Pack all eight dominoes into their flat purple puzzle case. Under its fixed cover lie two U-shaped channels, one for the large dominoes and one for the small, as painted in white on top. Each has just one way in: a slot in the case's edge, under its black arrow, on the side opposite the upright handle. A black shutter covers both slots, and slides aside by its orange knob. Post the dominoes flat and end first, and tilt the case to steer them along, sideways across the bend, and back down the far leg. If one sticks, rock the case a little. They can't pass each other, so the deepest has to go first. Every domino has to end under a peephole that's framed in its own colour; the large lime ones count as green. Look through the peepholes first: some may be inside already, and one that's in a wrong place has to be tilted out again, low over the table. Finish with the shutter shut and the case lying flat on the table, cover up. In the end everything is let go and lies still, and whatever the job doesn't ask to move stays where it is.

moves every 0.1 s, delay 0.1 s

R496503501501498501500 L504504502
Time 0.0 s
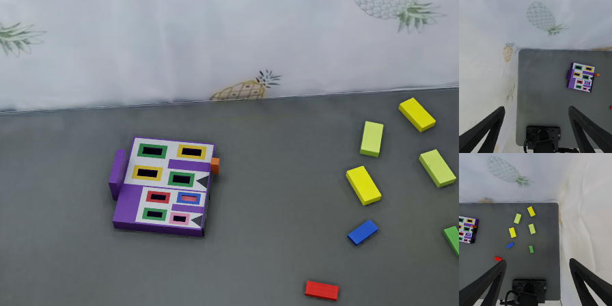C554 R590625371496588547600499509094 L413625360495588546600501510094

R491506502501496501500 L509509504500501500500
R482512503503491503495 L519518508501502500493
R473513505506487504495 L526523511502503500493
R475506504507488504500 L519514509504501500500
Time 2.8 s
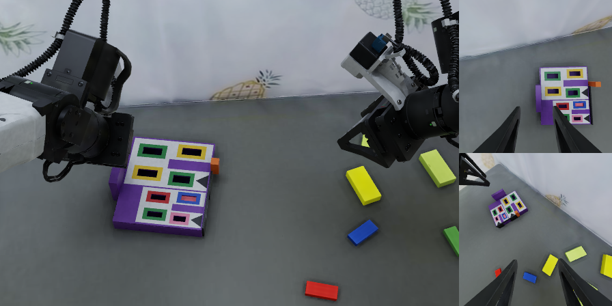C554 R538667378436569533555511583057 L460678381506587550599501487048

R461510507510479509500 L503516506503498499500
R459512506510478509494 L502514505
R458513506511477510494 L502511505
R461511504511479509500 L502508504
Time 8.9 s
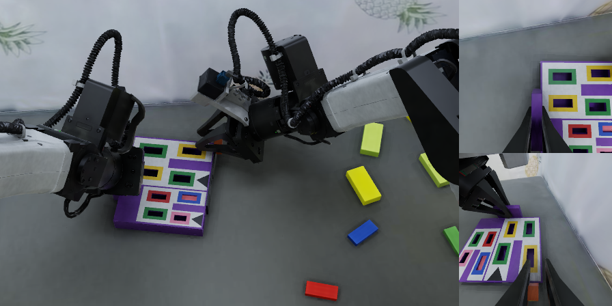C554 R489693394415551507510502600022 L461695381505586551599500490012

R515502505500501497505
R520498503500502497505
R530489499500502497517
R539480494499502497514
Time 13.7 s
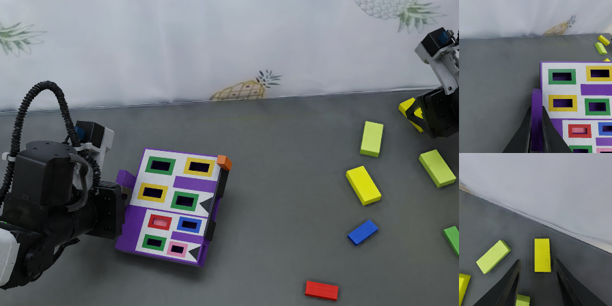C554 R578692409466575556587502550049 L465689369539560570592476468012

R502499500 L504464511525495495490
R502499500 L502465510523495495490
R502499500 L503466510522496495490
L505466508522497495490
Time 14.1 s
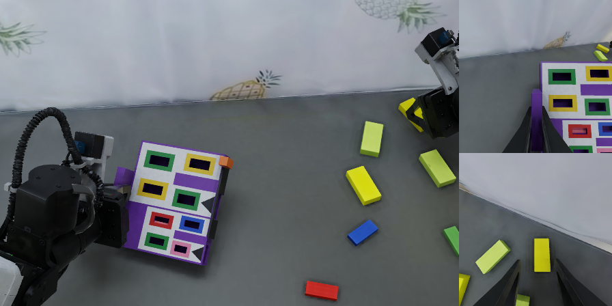C554 R578692409466575556587502550049 L464686369534548581594485470012

R502499500 L506467508521498495490
L505468508519498494490
L505469508516498493490
L504471507513499493490
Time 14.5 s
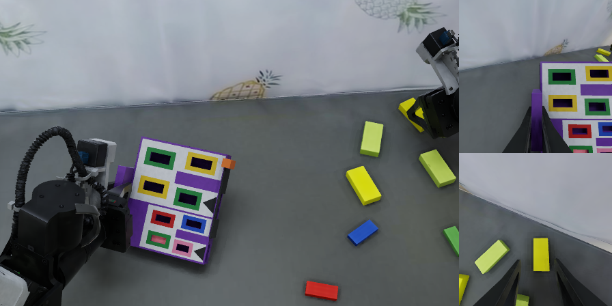C554 R578692409467575557587501549049 L465685369530540586595492470012

L505472507511500492490
L506472506510500491490
L507472506510501491490
L507472506510501491490
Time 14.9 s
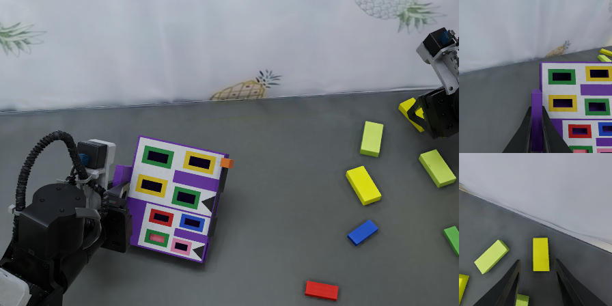C554 R578692409467575557587501549049 L464684369529540587596494471012

L507473506510502490490
L508473506510502490490
L508473506509502490490
L508473506509502490490
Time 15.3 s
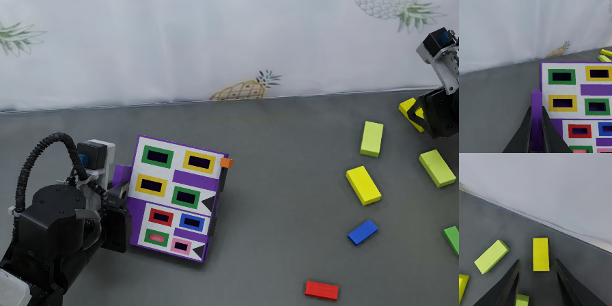C554 R578692409467575557587501549049 L464684369529539587596494471012

L508473506509502490490
L508473505509502490490
L508473505509502491490
L508473505509502491490
L508473506509502490490
L508473506509502490490
L508473506509502490490
L508473506509502490490
L508473505509502490490
L507474505508502491490
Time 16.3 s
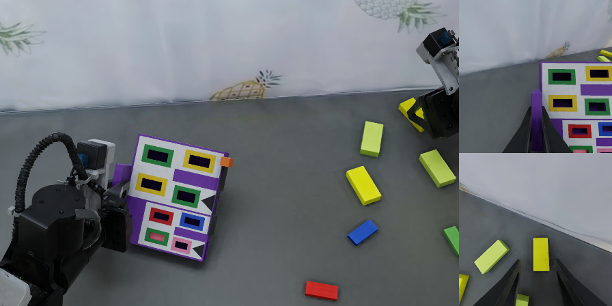C554 R578692409467575557587501549049 L464683370529537588595494471012

L507477504507501492490
L506480503506501492490
L506479503506501492490
L506480504506501492490
L506480504506501492490
L506479504506501492490
L505480504506501492490
L505480504506501492490
L506480503506501492490
L506480503506502492490
L506480503506501492490
L506480503506501492490
L506480503506502493490
L505480503506501493490
L505480503506501493490
L506480503506501493490
L505480503506501493490
L505480503506501493490
L505480503506501492490
L505480503506501493490
L505481503506501493490
L505480503506501493490
L505480503506501493490
L505480504506501492490
L505480503506501493490
L506480503506501493490
L506480503506501493490
L505480503506501492490
L505480503506501492490
L505480503506501492490
L506480503506501493490
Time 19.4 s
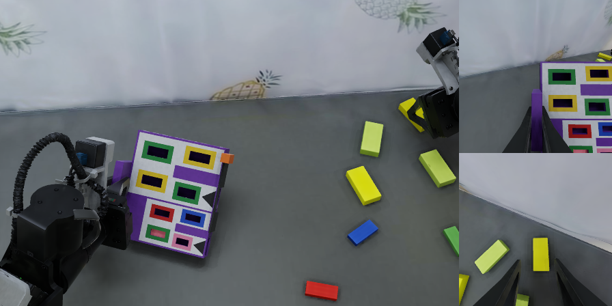C554 R578692409467575557587501549049 L464682370530536588595494471012

L506480504506501493490
L505480504506501492490
L505480504506501492490
L506480504506501492490
L506480503506502493490
L507480503504501494490
L509480503503501496490
L512480503499500499490
L515480504496499502490
L517479507493497506490
L517480507490495509490
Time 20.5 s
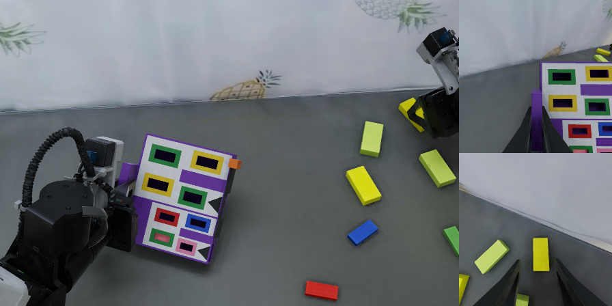C554 R578692409467575557587501549049 L469680369529543585595498469012

L515485504486494512490
L512490501484493515490
L509492499483492517490
L508495498483491518490
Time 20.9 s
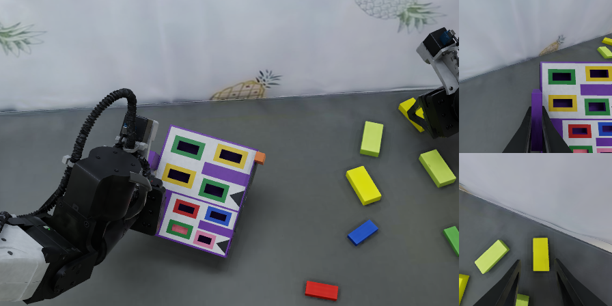C554 R578692409467575557587501549049 L476677370521556580595507470012

L506500498485491519490
L502503496486491520490
L498502495490491519490
L496499497494492518490
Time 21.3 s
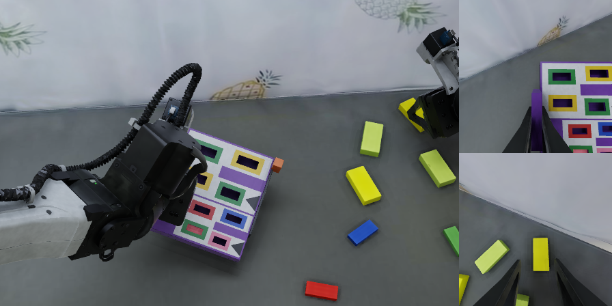C554 R578692409467575557587501549049 L481679370507570571594520471012

L495496498497492515490
L495495500499493513490
L495493501500493510490
L495491501501494508490
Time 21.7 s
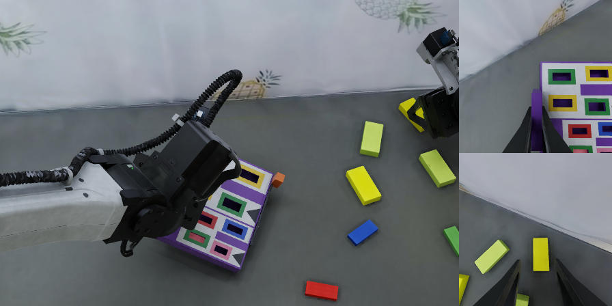C554 R578692409467575557587501549049 L481681369496573568591531472012

L494489502501495505490
L494489502501495504490
L496487502502495505490
L499485502503495506490
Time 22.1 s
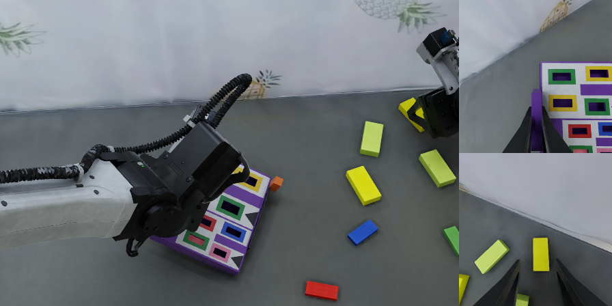C554 R578692409467575557587501549049 L481681369492573567590534474012

L503482501504496510490
L504480499505495514490
L503478499506495516490
L500478498506494518490
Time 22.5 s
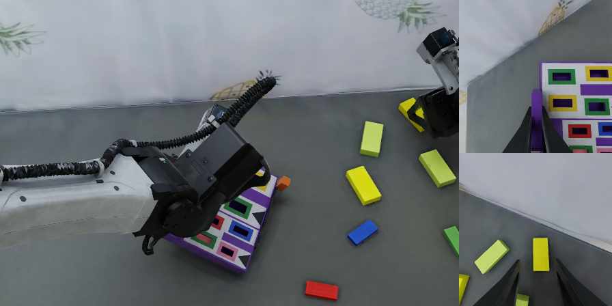C554 R578692409467575557587501549049 L487678368486570570587543474012

L495479498506494518490
L491480498505494517490
L488482498505494515490
L487483499505494513490
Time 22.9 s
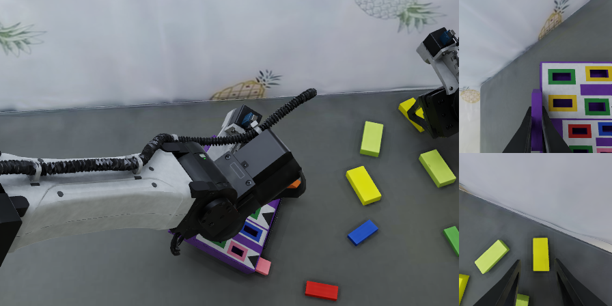C554 R578692409467575557587501549049 L489676368478567571582551476012

L487484500504495511490
L487486500504496509490
L486487501503496509490
L487487501503496508490
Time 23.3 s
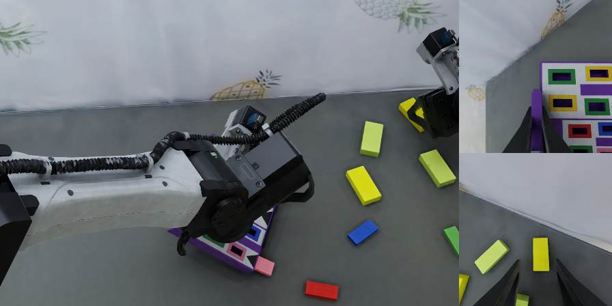C554 R578692409467575557587501549050 L489675368476566571582553478012

L482484502503497508490
L478482504503497508490
L472478505503497508490
L467475506503497508490
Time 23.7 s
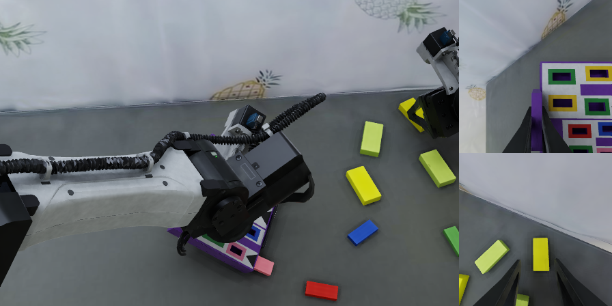C554 R578692409467575557587501549050 L488675368475566571581554478012

L462472507503497508490
L460471506503498507490
L460476506502499504490
L461481506501499502490
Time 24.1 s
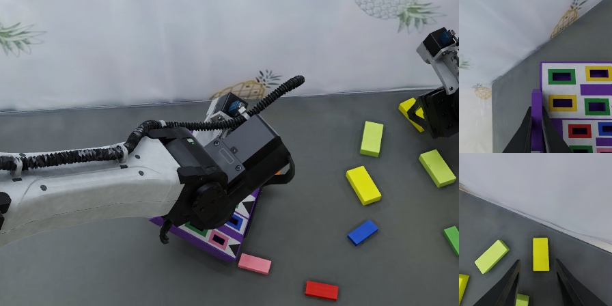C554 R578692409467575557587501549050 L481671371473565571581555480012

L469490504499500495490
L479496503496501489490
L487502501494502483490
L492504501493503478490
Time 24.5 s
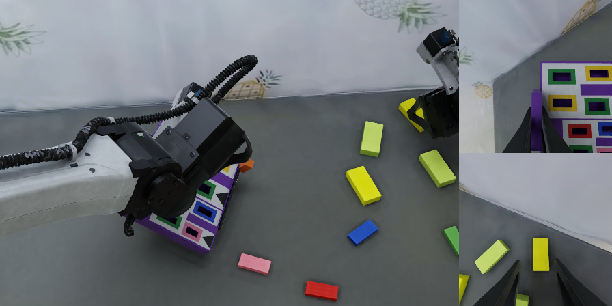C554 R578692409467575557587501549050 L472672372478569568585548479012

L495505500493503476490
L498505500493503474490
L501504501493504473490
L503504501493504471490
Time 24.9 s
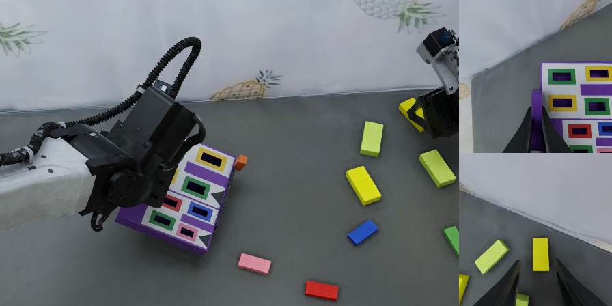C554 R578692409467575557587501549050 L468677373493578562594526477012

L505503501493505471490
L507502501494505470490
L509501501494506469490
L510499501495506468490
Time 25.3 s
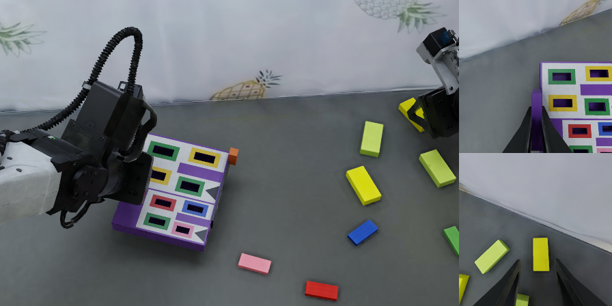C554 R578692409467575557587501549050 L464684374513583554598498479012

L512497501495506467490
L513496502496507467490
L515496502496507468490
L515497501496507470490
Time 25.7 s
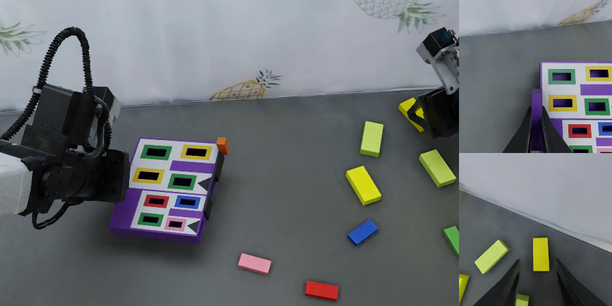C554 R578692409467575557587501549050 L462686375531580552595476480012

L517498498496508476490
L516498496495507477490
L515497496495507478490
L513496496496506480490
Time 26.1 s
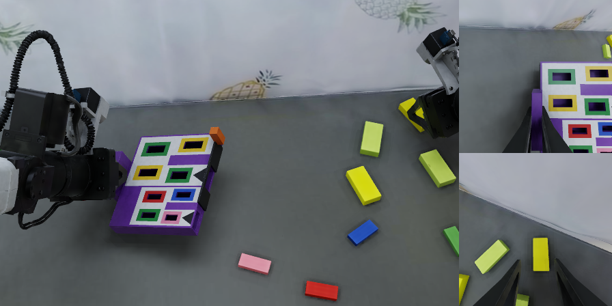C554 R578692409467575557587501549050 L462689376545575549589461478012

L512497495495505481490
L512496494495505481490
L512496494495505483490
L511495494496505485490
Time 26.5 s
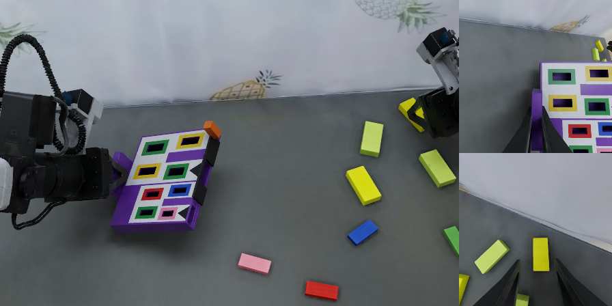C554 R578692409467575557587501549050 L462690377552571547585452479012

L512494493496505487490
L512493492497505488490
L511494491496504490490
L510494492496504490490
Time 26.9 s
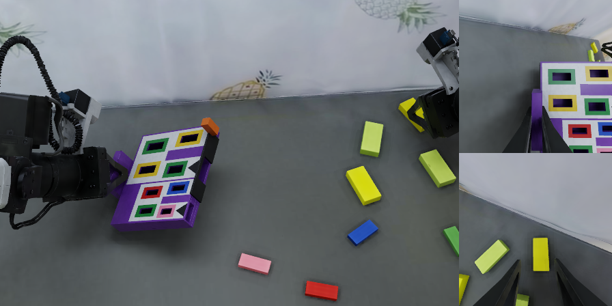C554 R578692409467575557587501549050 L463690377555570547583449478012

L509494492496504491490
L509495492496504491490
L509495492496504491490
L509495492496504491490
L509494492496503491490
L510494492497504491490
L510494492497504491490
L509494492497504491490
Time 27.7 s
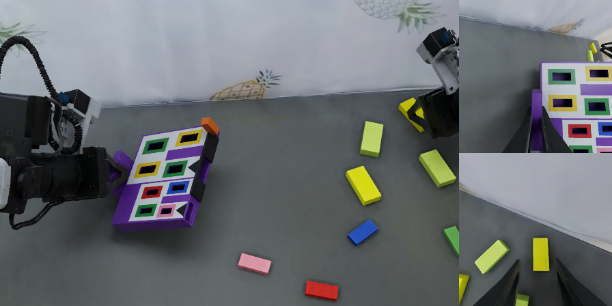C554 R578692409467575557587501549050 L463690377555569547583449478012

L509495491496504491490
L509495491496504491490
L509495491496504491490
L509495491496504492490
L509495491496504492490
L509495491496504492490
L509495491496504492490
L509495491496504492490
L509495491496503492490
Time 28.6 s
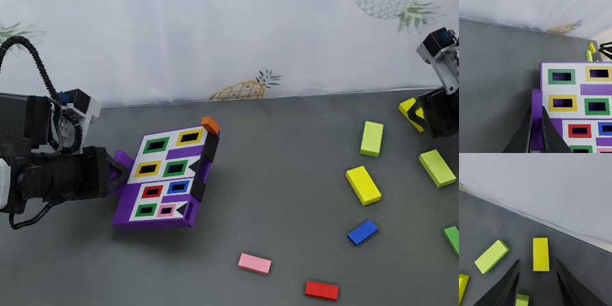C554 R578692409467575557587501549050 L463689377557568546582447477012

L507496492496503493490
L506497493497502495490
L505498494498502496490
L504499494498502497490
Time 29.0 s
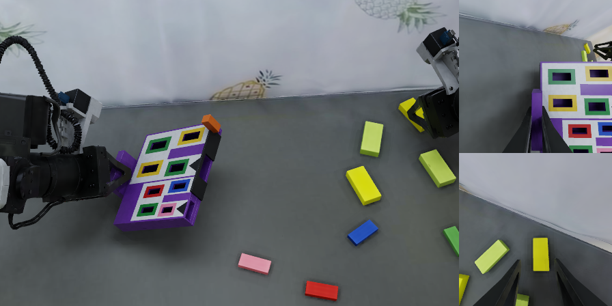C554 R578692409467575557587501549050 L464689377559567545580445478012

L504499494498502497490
L504498495498502497490
L504498495498502497490
R501504500 L504498495498502497490
R502509500 L504498495498502497490
R504516500 L504498495498502497490
R506522500 L504498495498502497490
